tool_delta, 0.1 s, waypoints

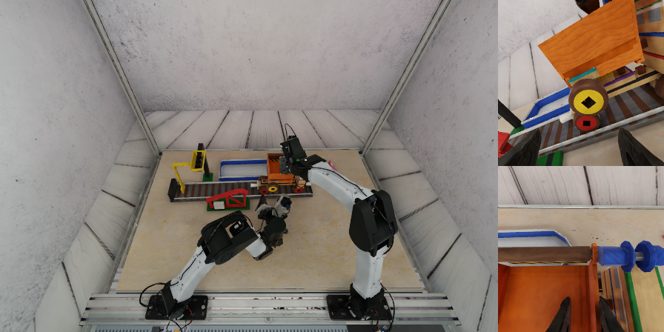R 167 698 622, 3 70 72, 100 -5 1, 25. L 84 780 499, -2 1 100, 89 46 1, 76. Camera 880, -1 75 66, 100 1 0

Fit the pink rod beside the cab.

R555520437503506503501 L500498498501499499501
